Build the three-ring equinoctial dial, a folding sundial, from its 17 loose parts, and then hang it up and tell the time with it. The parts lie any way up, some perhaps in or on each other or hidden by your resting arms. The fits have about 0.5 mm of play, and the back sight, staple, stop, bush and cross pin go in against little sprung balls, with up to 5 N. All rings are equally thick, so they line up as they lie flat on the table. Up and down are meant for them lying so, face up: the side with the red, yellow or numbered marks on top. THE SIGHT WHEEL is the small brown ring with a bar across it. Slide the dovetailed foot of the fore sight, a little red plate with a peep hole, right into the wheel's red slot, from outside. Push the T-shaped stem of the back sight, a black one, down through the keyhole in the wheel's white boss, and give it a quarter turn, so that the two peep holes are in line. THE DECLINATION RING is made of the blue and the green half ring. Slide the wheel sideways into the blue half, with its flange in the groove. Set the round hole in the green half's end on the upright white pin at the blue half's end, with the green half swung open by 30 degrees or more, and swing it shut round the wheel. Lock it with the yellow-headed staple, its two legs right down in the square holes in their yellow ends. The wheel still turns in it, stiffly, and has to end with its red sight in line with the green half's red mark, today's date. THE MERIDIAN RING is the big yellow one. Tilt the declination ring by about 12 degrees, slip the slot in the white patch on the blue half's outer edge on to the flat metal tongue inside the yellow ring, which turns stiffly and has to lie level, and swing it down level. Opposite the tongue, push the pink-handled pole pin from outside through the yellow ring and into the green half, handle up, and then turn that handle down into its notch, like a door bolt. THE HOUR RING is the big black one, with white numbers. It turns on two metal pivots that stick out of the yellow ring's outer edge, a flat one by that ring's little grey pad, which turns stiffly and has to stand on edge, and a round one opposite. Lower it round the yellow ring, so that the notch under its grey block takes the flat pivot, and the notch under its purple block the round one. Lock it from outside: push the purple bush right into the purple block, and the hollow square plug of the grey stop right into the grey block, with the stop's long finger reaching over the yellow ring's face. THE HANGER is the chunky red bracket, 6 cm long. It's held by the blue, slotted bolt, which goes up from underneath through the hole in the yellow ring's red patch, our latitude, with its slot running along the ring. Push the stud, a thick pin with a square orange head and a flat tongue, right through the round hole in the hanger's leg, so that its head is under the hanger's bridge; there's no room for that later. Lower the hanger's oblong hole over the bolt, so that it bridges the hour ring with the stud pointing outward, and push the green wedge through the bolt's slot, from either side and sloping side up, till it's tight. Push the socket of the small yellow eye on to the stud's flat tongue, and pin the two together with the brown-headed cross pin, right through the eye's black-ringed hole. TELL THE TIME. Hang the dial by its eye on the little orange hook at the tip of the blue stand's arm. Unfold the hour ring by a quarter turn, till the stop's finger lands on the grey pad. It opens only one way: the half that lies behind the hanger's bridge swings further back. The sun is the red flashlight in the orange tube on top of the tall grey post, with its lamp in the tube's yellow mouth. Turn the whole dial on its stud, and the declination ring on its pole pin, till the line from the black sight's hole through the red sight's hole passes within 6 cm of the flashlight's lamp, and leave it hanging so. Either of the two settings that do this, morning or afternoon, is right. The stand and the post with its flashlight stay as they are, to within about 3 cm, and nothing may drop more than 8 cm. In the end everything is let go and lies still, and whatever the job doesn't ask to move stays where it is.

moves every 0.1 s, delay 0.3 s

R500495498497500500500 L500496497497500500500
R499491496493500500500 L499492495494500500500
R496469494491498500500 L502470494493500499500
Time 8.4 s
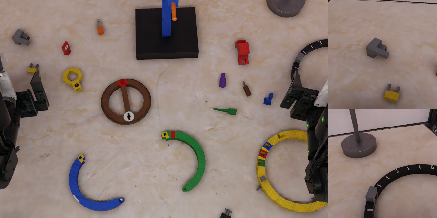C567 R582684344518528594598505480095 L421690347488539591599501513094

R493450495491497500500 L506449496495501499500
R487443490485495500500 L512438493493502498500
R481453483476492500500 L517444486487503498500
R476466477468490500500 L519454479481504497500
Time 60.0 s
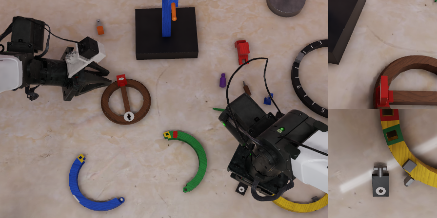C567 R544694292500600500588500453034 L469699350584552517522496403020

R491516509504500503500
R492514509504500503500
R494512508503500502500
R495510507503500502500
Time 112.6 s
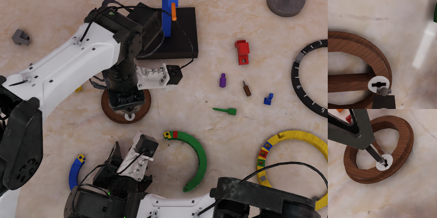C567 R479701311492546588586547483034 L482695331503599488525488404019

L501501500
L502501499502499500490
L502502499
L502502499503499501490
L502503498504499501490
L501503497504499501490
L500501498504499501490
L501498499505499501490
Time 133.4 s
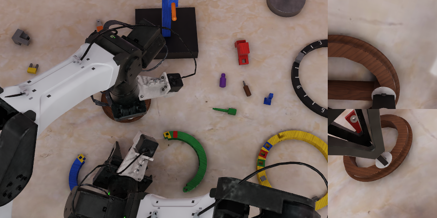C567 R479701311492546588586547483034 L482700331501600504526503404019

L500504501
L500505500
L500505500
L500503500
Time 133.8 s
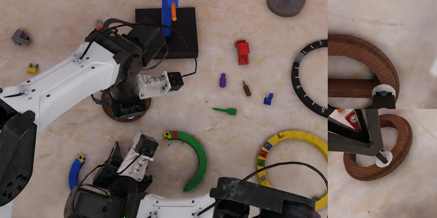C567 R479701311492546588586547483034 L482699331501600504526503404019

hold
L500502500
hold
hold
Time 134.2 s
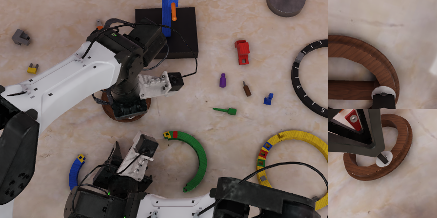C567 R479701311492546588586547483034 L482700332500600503526503404019

hold
L499502499500495500490
L499502499500489500490
L500503500500483500490
L500503500499479500490
L501503501499478500490
L501504501499479500490
L501504500500479499490
L500504500500479499490
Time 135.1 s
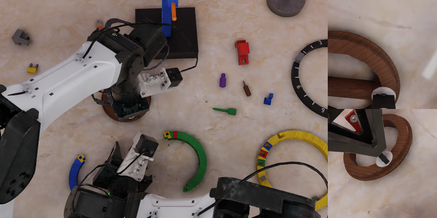C567 R479701311492546588586547483034 L482700332500600503538502408019

L500504499500478499490
L500504499500477500490
L500504499500477500490
L500504500500478500490
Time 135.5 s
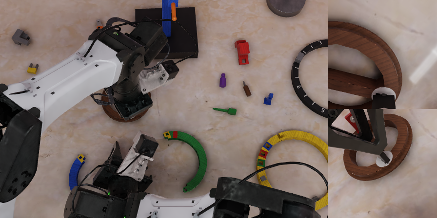C567 R479701311492546588586547483034 L482700332499600502554502416019

L500504500500479500490
L500504500500478500490
L500504500500478500490
L500504500500477500490
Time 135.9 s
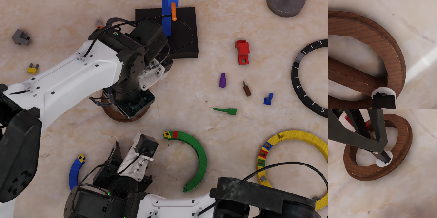C567 R479701311492546588586547483034 L482700332499600502570502429019

L500504500500478500490
L500504500500479500490
L500504501500479500490
L500504501500478500490
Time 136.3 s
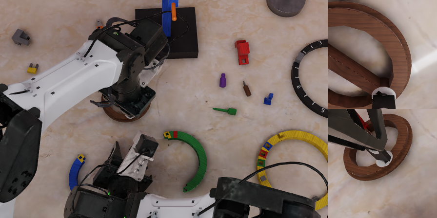C567 R479701311492546588586547483034 L482700332499600502582502443019

L500504501500477500490
L500504500500477500490
L500504500500478500490
L500504500499479500490
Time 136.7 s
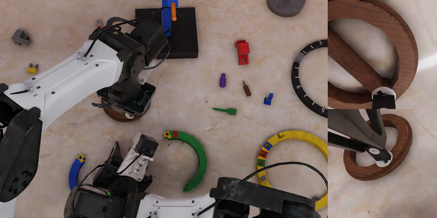C567 R479701311492546588586547483034 L482700332499600502591502460019

L500504500499478500490
L500504501500477500490
L499504500500477500490
L499504501500478500490
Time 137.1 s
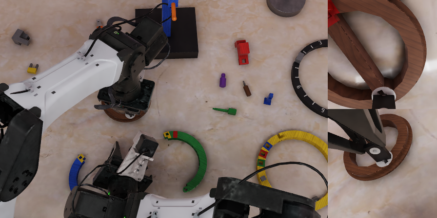C567 R479701311492546588586547483034 L482700332499600502597502478019

L499504501500479500490
L499504501500479500490
L499504501500478499490
L499504501500477499490
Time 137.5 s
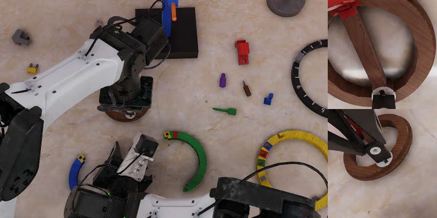C567 R479701311492546588586547483034 L482700332498600501600502497019

L500504501500479499490
L500504501500482500490
L500504500500488500490
L501504501500492500490
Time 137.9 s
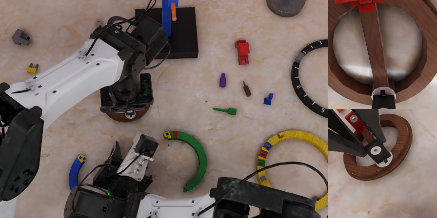C567 R479701311492546588586547483034 L482700332498600501599502515019

L501504501500495500490
L500504501500496500490
L500504501500497500490
L500504500
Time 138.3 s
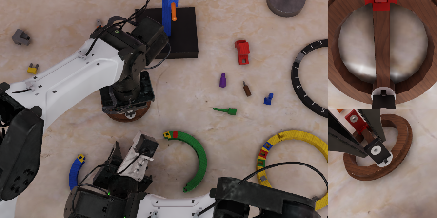C567 R479701311492546588586547483034 L482700332498600501597502525019

L500504500
L500504500
L500504500
L500503500
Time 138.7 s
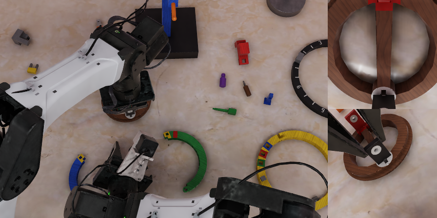C567 R479701311492546588586547483034 L482700332498600501596502527019

L500503500
L500503500
L500504500
L500503500500500500516
L500503500500500500516
L500503500500500500513
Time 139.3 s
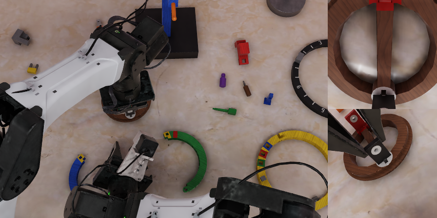C567 R479701311492546588586547483034 L482700332498600501596502528019

L498499497
L498494497
L498493498
L498493498
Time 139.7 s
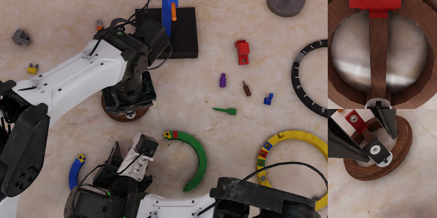C567 R479701311492546588586547483034 L483703333498600501596501528034

L499492498
L499492498
L499492499
L499487498500501500500
L499484497
L500478498
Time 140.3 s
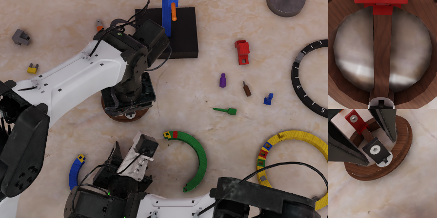C567 R479701311492546588586547483034 L482703332498600501596502528034

L503470502501502499500
L497463504503505497500
L489461503504508496500
L476465498504511495500
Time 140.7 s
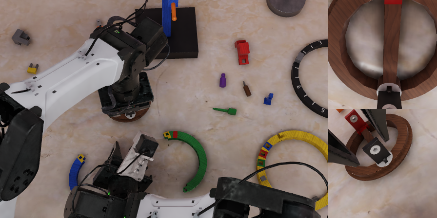C567 R479701311492546588586547483034 L481699331497600499596503528034

L466471497504512495500
L463480494503513495500
R500500502498497498492 L464485492504515495500
R500500504496495495492 L467487491505517495500
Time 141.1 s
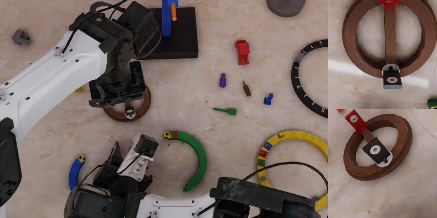C567 R479701311492546588586547483034 L477687331501600505597498522034

R500501506494493493500 L467487491507518494500
R500499505494494494500 L480490498506514495500
R500495508493493494500 L481492497507514495500
R499491510492491494500 L479494494508516496500
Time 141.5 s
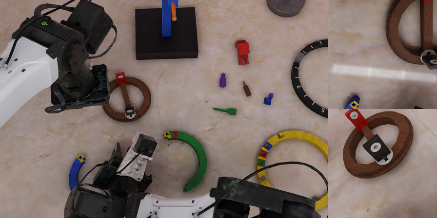C567 R479702311492548587588545484027 L463681326504600507599495512034

R498487512490489494500 L470494487509517496500
R497487509493491496500 L480492494509513496500
R496488509492490495500 L483494494511515496500
R495489510490488493500 L482499491511517497500
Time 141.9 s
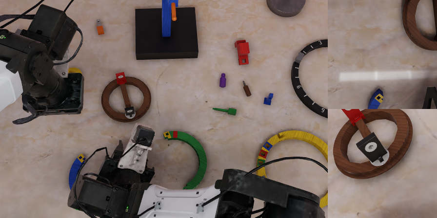C567 R480703313491554584591538485027 L455678323508599510600491502034

R494487511489488493500 L477501486511516498500
R494483516489487493500 L477500485514517499500
R494482515488486493500 L479501485516519500500
R495484511489487494500 L483503488514518500500
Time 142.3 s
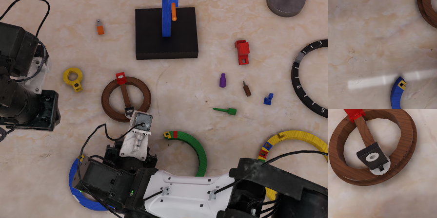C567 R481703317490563577595529490027 L444677315512598517599490489034

R496485511488485492500 L484506488514518502500
R497484512486484491500 L485509487515519503500
R496485509489486493500 L491508492512515502500
R497487511488486492500 L494504497511513501500
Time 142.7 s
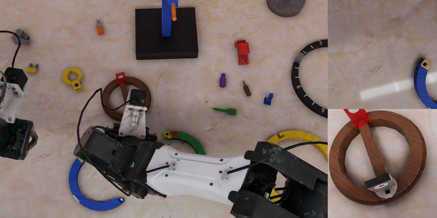C567 R481701322488572568598520495027 L435678306514595526597493476034

R500492510485484489500 L496502502510511501500
R500492514483482487500 L497503504508508500500
R502497516483482486500 L500499507506506499500
R506507506485486488500 L503497511505505499500
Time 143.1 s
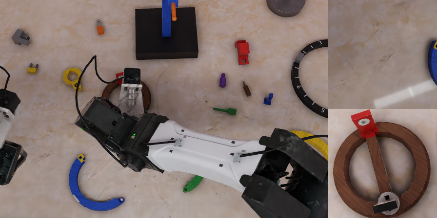C567 R481697327487579560599514503027 L431680300514593533594498465034

R505510500486487489500 L503497512504504498500
R504509498488489491500 L503497512504503498500
R499504502490490493500 L503497512504503498500
R499502505491491495500 L502497510503502498500
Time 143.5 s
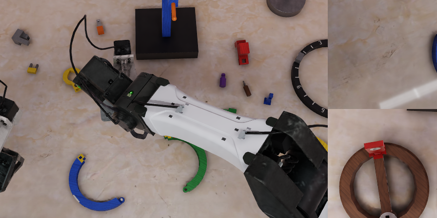C567 R480691335488587547599506514027 L429682298515592535592500461034

R501502505493493496500 L501497507503501499500
R501503504493494496500 L501497505
R500504503494495496500 L501498502
R497503505494495497500
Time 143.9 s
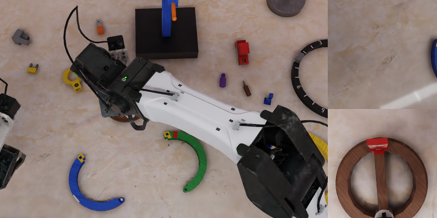C567 R480691336490591540598501522027 L430682300517591537591500459034

R499504503495496498500
R501504501496497499500
R501505499497497499500
R499504499497498500500
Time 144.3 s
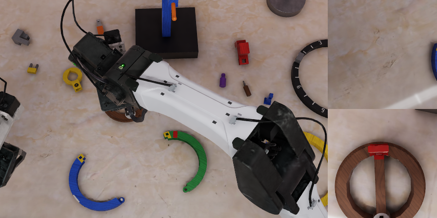C567 R479690338491593536597499525027 L430681301517591538591500459034

R499504500498498501500
R498504500
R498504501
R500504500
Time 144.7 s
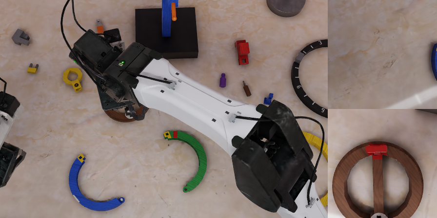C567 R480691338492593535596499527027 L430681301517591539591500459034

R500503500
R500503500
R500503500
R500502500
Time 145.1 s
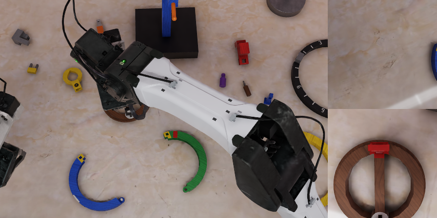C567 R480691338491594533596500528027 L430681301517591539591500459034

R500502500
hold
hold
hold
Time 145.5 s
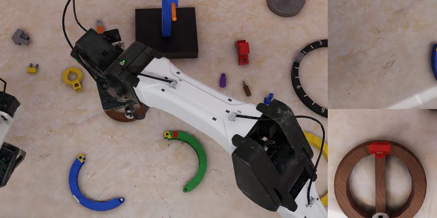C567 R480691338490594533596500528027 L430681301517591539591500459034

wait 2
R498507503
R496515507
R496523509
R496526511
R496522511
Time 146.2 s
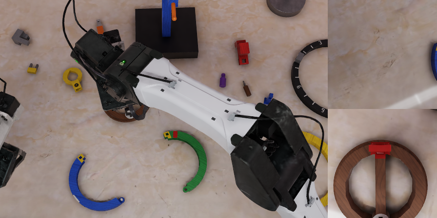C567 R480692338491594533596500528027 L430681301517591538591500459034

R496518510
R496510507
R496507506
R496506505
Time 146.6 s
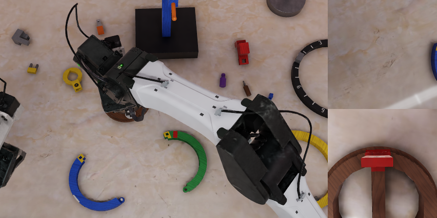C567 R479701340492594532596499527027 L430681301517591538591500459034

R497507505
R497508504
R498508504
R498508504
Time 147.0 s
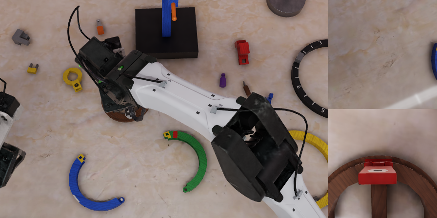C567 R479705342491594533596499528027 L430681301517591538591500459034

R498505503
R498505503
R498506503
R498504502
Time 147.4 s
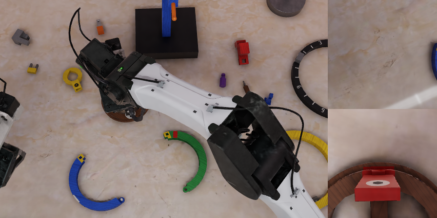C567 R478707343491594533596499528027 L430681301517591538591500459034

R499502502
hold
R499499501
hold
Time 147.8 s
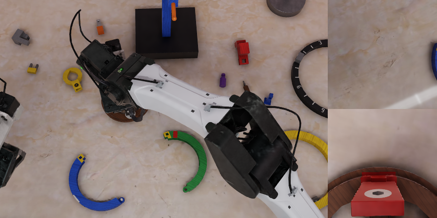C567 R478709344491594533596499528027 L430681301517591538591500459034

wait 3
R500499501500500500474
R500499501500500500474
R500499501500500500490
R500499500500500500489
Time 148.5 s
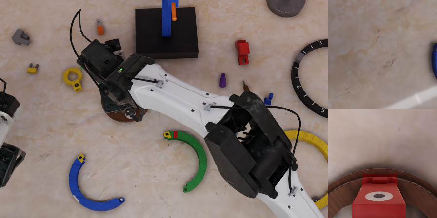C567 R478709344491594533596500528027 L430681301517591538591500459034

R500499500500500500489
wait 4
R501494499 L505503500496496501500
R502489499499500499490 L510506499492493502500
R500478500500500500490 L521511499487491503500
R496468502501499502490 L527513499484488504500
R505464502503498505490 L531514500482486506500
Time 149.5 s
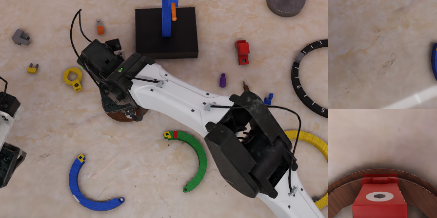C567 R478709344491594533596500528012 L431682301516592537591500459034

R515463499503496506490 L531515499481485507500
R528462495504495508490 L529515500482484508500
R529454497506495511490 L527514499483485508500
R526454495508494513490 L521510499487487507500
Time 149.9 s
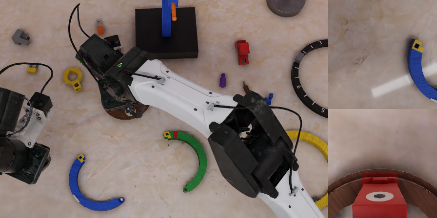C567 R478706344491594532596499529012 L440686300512597522592497461034

R523459494509493514490 L515508499490490506500
R524468489509492513490 L506504497493493504500
R525474486508492512490 L500502497496495503500
R515477492508493510490 L497501497497497503500
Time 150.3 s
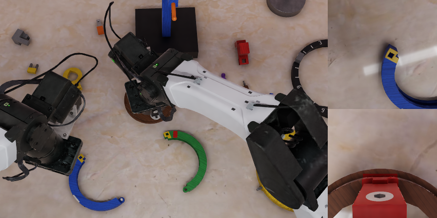C567 R493700339487595530595503532012 L452691300503600504596498471034

R515475495508494509490 L498500497498498502500
R518475495508494508490 L498500498498499502500
R519477494506495506490 L498500498498499502500
R523472498506496505490 L498500498
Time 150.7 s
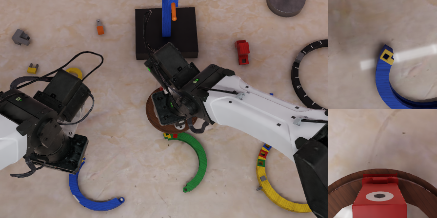C567 R504698333482594530593507536012 L453692300502600502597499476034

R525468503506497504490 L498501499
R529470502504497503490
R533470498503497501490
R535472494503496500490
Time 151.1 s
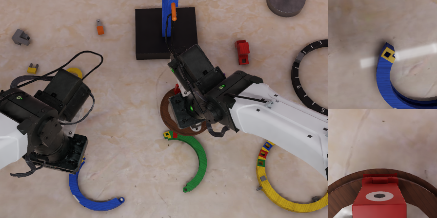C567 R513694331478592533591508540012 L453692300501600500597499477034

R537474489502496499490
R538475487502496500490
R538476485501496500490
R535478484501496500490
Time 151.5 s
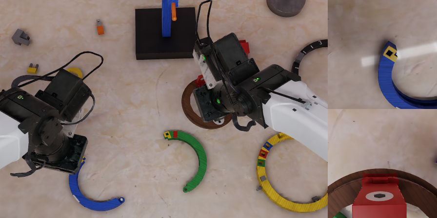C567 R523688333478591535592507540012 L453692299500600500597500477034

R534480481501496499490
R534481478501495499490
R532483478501495499490
R532484475501496500490
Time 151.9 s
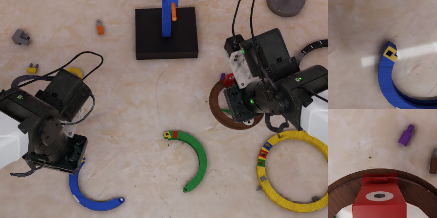C567 R538681330480591535592505540012 L453692299500600500597500477034

R531485473501495500490
R527488473501495500490
R526488470501495500490
R525490468501495500490
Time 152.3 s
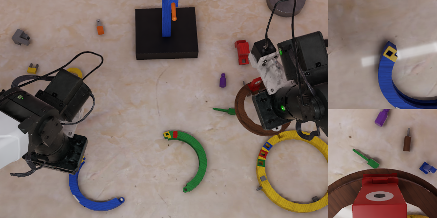C567 R550677324481592535591503540012 L453692299500600500597500477034

R522492469501495500490
R518493470501496500490
R513495473501496501490
R511496475501496501490
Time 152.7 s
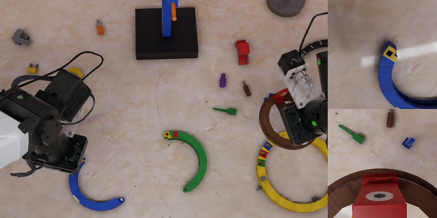C567 R560673317482592536591502541012 L453692299500600500597500477034

R508496478501496501490
R505497482501496501490
R501498487501497501490
R500499488501498502490
